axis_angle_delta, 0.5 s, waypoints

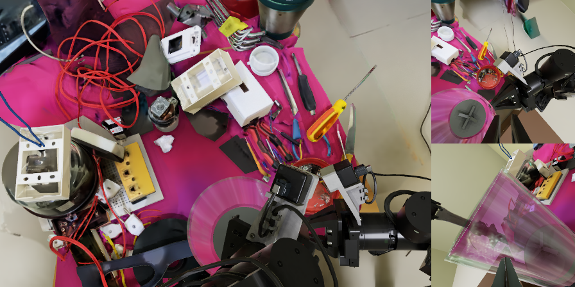R 185 -91 202, 23 96 -18, 54 -28 -79, 0. L 180 -63 348, 39 -65 -65, -65 -70 31, 14. Camera 142 48 863, 31 -7 -95, -21 -98 0

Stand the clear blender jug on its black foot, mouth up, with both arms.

right position: -0.7 -2.4 0.0; rotation: 0.63 -0.66 -0.41 0.1
left position: -3.4 0.4 -5.8; rotation: 0.67 -0.16 -0.73 27.4; gripper: 5.5
